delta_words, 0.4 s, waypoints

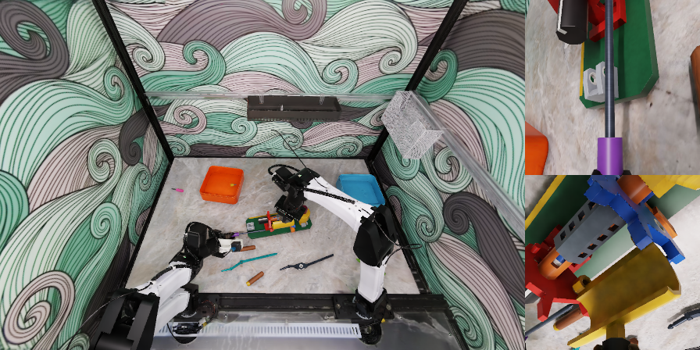R 91 748 407, -17 98 -3, 83 13 -55, 16. L -120 827 376, 60 52 61, 12 69 -71, 13. Camera 887, 0 76 65, 100 -1 0

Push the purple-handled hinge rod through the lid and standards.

R right 0 tipaway 0 close 16 L left 2 up 3 away 4 tipaway 1 ccw 1 close 13
